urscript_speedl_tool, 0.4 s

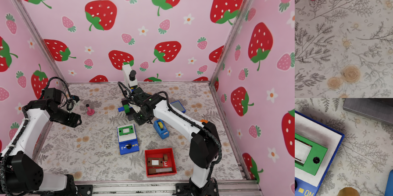R -40 714 450, -24 93 28, 77 0 64, 19. L -388 706 437, 12 94 32, 94 0 -33, 68. Camera 884, 0 77 64, 100 1 0

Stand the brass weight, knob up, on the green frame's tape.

speedl(in_tool([0.046, -0.086, 0.023, 0.00, 0.00, -0.01]), a=5) # right
rq_move(255) # right
speedl(in_tool([0.000, 0.000, 0.000, 0.00, 0.00, 0.00]), a=5) # left
rq_move(72) # left
